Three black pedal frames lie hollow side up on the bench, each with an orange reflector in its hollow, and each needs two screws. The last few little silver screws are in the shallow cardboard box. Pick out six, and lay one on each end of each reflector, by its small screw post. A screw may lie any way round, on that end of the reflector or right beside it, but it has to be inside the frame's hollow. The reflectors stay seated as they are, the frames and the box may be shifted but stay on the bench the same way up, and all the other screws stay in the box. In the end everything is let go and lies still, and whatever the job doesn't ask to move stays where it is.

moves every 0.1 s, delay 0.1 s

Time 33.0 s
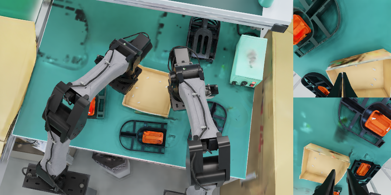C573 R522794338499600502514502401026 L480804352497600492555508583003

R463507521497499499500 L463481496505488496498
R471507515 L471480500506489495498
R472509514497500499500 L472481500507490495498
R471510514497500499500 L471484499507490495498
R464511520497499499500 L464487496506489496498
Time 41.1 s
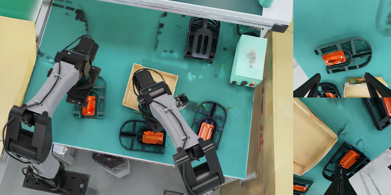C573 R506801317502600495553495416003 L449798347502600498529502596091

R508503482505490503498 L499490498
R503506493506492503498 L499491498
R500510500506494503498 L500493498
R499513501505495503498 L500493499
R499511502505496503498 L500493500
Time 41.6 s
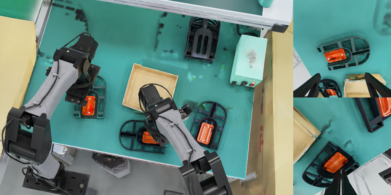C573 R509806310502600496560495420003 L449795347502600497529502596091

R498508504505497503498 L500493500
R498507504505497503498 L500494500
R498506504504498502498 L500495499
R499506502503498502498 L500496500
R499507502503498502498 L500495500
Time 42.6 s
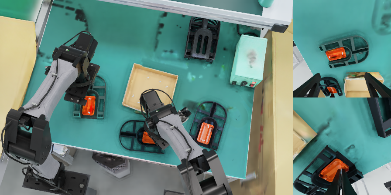C573 R509811310501600499563499422003 L449793347502600497529503596091

hold
hold
hold
hold
hold
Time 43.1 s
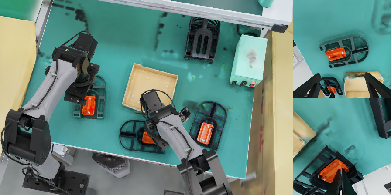C573 R509812310500600499564499423003 L449793347502600497529502596091

hold
hold
hold
hold
hold
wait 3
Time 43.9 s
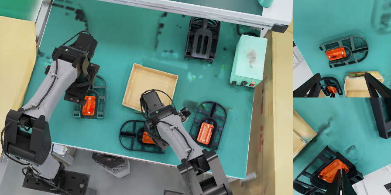C573 R509812310500600500564500423003 L449793347502600497530502595091

hold
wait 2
R500500500500501500514
R500500500500501500513
R500500500500501500510
hold
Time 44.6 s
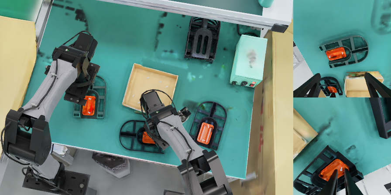C573 R509812310500600500564500423015 L449793347502600497530502595091

hold
hold
R500485500
R500470500
R500458514
R500452529500502500500
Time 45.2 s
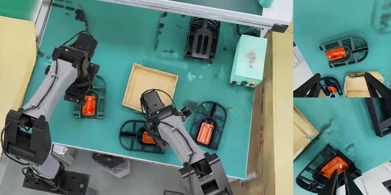C573 R508806312499600502564502423015 L449793347502600497530502595091

R502464537498503499508
R507482536494503498508
R508496530491501497500
R507500532492500497500
R504499536494500498500
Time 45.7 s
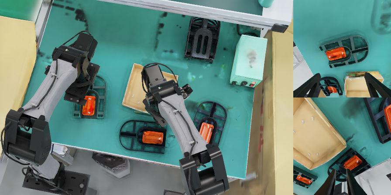C573 R508795329499600504560504420023 L449793347502600497530502595091

R503500537495500499500
R504504538495500499500
R505507538495501499500
R504509537495501499500
R504513536495501499500
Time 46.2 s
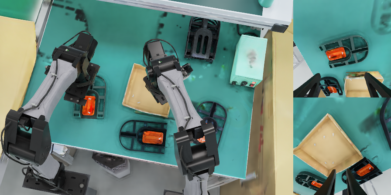C573 R508794347499600505557505418023 L449793347502600497530502595091

R504516534495500499500
R504518531495500499500
R505516521494500499500
R505519512494500499500
R504522505494500499500
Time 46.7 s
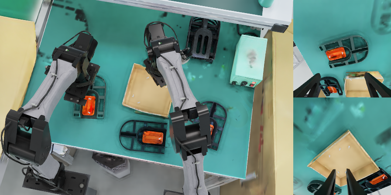C573 R508798360499600504556504417023 L449793347502600497530502595091

R504525503495499499500
R503525504496499499500
R503523505497499500500
R503523506
R503525506
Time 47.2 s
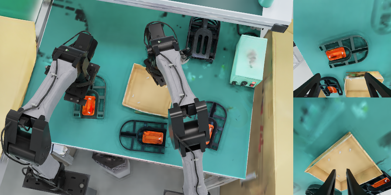C573 R508801360500600503556503417023 L449793347502600497530502595091

R503526505497500500500
R503527504496500500500
R503524503496500500500
R503521503497500500500
R503518502
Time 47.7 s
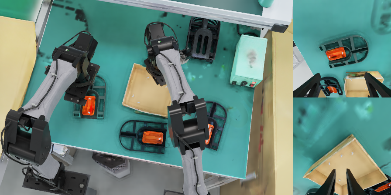C573 R509805362500600502556502417023 L449793347502600497530502595091

R503517502
R503516501497500500500
R503515501497500500500
R502514500497499500500
R501509500
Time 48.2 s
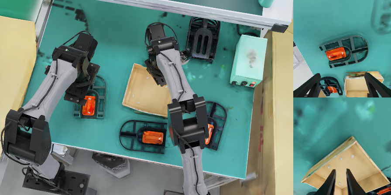C573 R509808362500600501555500417023 L449793347502600497530502595091

R499503501
hold
hold
hold
hold
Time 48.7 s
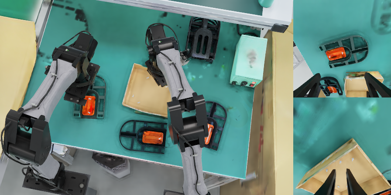C573 R510809362500600500556500417023 L449793347502600497530502595091

R499499501
R499498501
R499498501
R499498501
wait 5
R501507499
R502514499
R502520499
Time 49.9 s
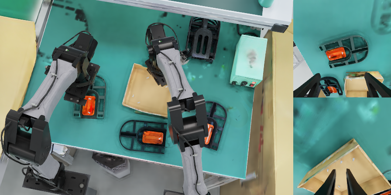C573 R509809363500600501556501417023 L449793347502600497530502595091

R502526498
R502528497
R501526498
R500522499
R500520501
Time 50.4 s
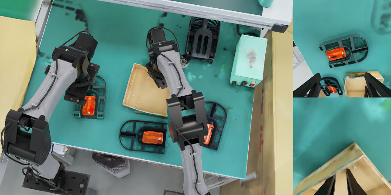C573 R510815362500600499556500417023 L449793347502600497530502595091

R501522499
R501523499
R501515499
R501506500
R501506500500500499477
R501507500500500499477
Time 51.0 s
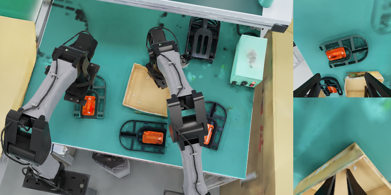C573 R510815362500600499556500417008 L449793347502600497530502595091

R500507501501500500492
R500507501
R500507501
R500507501
R500491500
R501475500
R498457490500497500498
R495439481501494500498
R492442464500491499498
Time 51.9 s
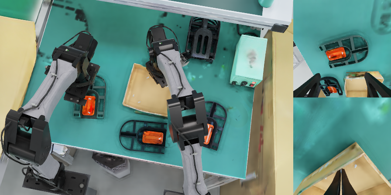C573 R510812362500600499557500418003 L449793347502600497530502595091

R490445455501489500498
R486456447500488500498
R490471458499491499498
R491480460499491499498
R491483458499491499498
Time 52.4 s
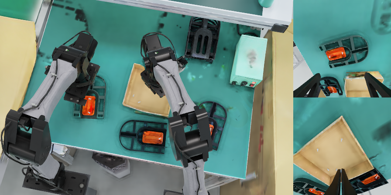C573 R506801348500600499566500425003 L449793347502600497530502595091

R489482451501489500498
R489478468504491501498
R489479470505491501498
R488484469505491501498
R487489457503490501498
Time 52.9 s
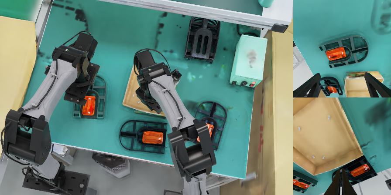C573 R503801333501600497574497432003 L449793347502600497530502595091

R490487468504492501498
R490490472505493501498
R490495471505492502498
R489499463503491501498
R491495471504493501498
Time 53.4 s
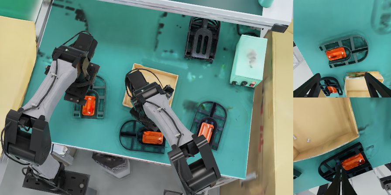C573 R499803317501600496582497442003 L449793347502600497530502595091

R493499485505496502498
R496503493505498502498
R497507495504499502498
R496505496504498501498
R496503497504498501498
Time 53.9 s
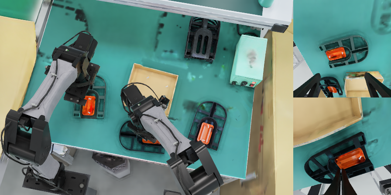C573 R498808313501600497584498446003 L449793347502600497530502595091

R496502498503499501498
R498502497
R498502497502499500498
R499503495
R499503495
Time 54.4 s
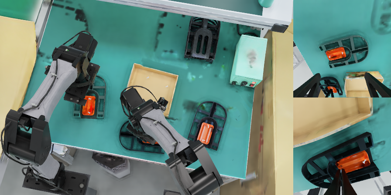C573 R497811313499600500585500447003 L449793347502600497530502595091

R499502495
R499499496
R500498496
R501498496
R501498496
